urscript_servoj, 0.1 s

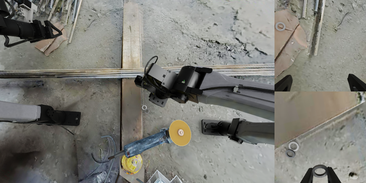R joints 65 102 70 -46 -5 -1, 133 -63 60, -2 21 -98, 92 -38 -10, 24. L joints 14 96 67 -34 19 3, 397 446 99, 48 -20 -85, 4 -97 25, 91. Camera 61 0 564, 17 3 -99, 6 -100 -3
servoj([1.1409, 1.7831, 1.2251, -0.8101, -0.0883, -0.0242]) # right
rq_move(188) # right
servoj([0.2447, 1.6760, 1.1765, -0.5963, 0.3259, 0.0589]) # left
rq_move(3) # left

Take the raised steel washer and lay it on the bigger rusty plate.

servoj([1.0992, 1.6571, 1.1678, -0.6617, -0.2036, -0.0254]) # right
rq_move(208) # right
servoj([0.2134, 1.5007, 1.0172, -0.4396, 0.4101, -0.1337]) # left
rq_move(0) # left
